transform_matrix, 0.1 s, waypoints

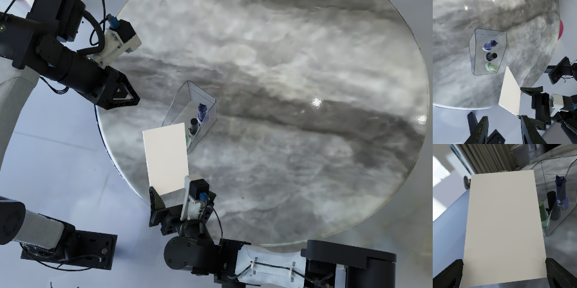R 148 77 124, 80 52 -28, 37 -81 -44, 90. L 283 165 282, 5 -56 -83, -48 -74 47, 37. Camera 9 -34 957, 29 3 -96, 12 -99 0
right matrix: 0.464 0.372 0.804 0.148 -0.251 -0.815 0.523 0.077 0.849 -0.445 -0.284 0.124; gripper: 0.090
left matrix: 0.875 -0.482 0.050 0.283 -0.375 -0.739 -0.560 0.165 0.307 0.471 -0.827 0.282; gripper: 0.037

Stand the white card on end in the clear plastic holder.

right matrix: 0.262 0.383 0.886 0.156 -0.211 -0.873 0.440 0.029 0.942 -0.302 -0.148 0.141; gripper: 0.085
left matrix: 0.862 -0.505 -0.037 0.271 -0.414 -0.661 -0.626 0.129 0.292 0.555 -0.779 0.272; gripper: 0.036
